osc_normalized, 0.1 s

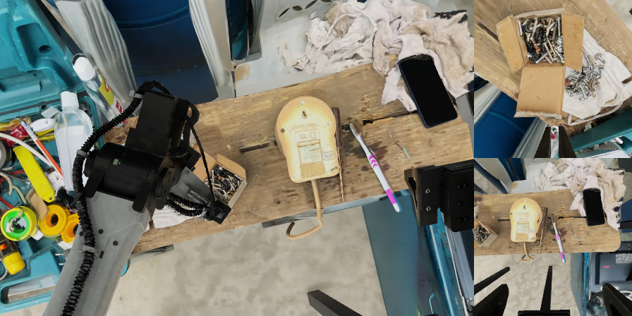R 274 -299 302, 47 -1 -88, -2 -100 -1, 94. L 384 47 116, 18 -9 -98, -64 75 -19, 8. Camera 245 -28 818, 19 -4 -98, -22 -98 0

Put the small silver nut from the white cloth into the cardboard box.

[0.000, 0.000, 0.000, 0.000, 0.000, 0.000, -1.00, -0.023, -0.074, -0.031, 0.010, 0.022, -0.002, 0.90]
